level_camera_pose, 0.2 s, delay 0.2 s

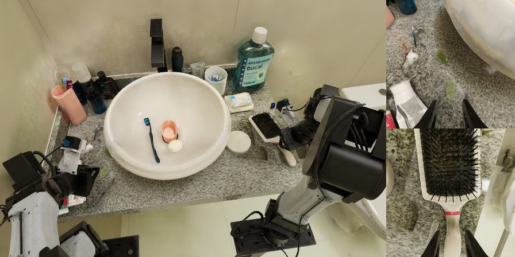R 297 677 416, -11 96 26, 94 1 35, 33. L -292 641 305, 20 69 69, 97 -7 -22, 33. Camera 720, 0 82 57, 100 0 0
R574669354489596526594501535033 L427660326520569569597493478033

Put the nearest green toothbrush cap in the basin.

R575676356488596525592502539036 L427670333516567573598497481034
